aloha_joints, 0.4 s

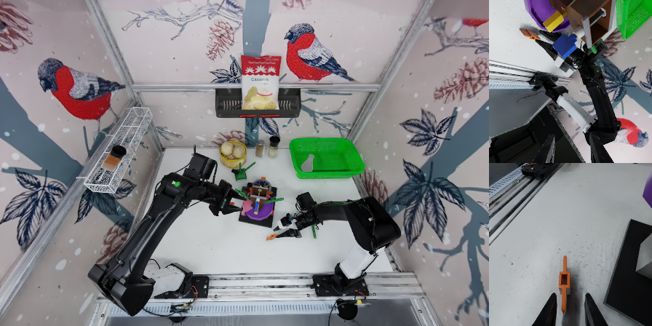R joints 19 100 39 -19 -60 -82, 199 -83 34, -21 84 -50, 96 26 4, 27. L joints -27 72 84 -69 44 -84, 192 79 313, 4 -79 -61, 68 -43 60, 31. Camera -127 74 901, 65 -1 -76, -1 -100 1
[-0.469, 1.248, 1.458, -1.200, 0.762, -1.472, 0.34, 0.329, 1.752, 0.673, -0.329, -1.045, -1.435, 0.29]

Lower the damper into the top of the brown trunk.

[-0.469, 1.248, 1.458, -1.200, 0.762, -1.472, 0.34, 0.337, 1.758, 0.667, -0.334, -1.036, -1.422, 0.29]
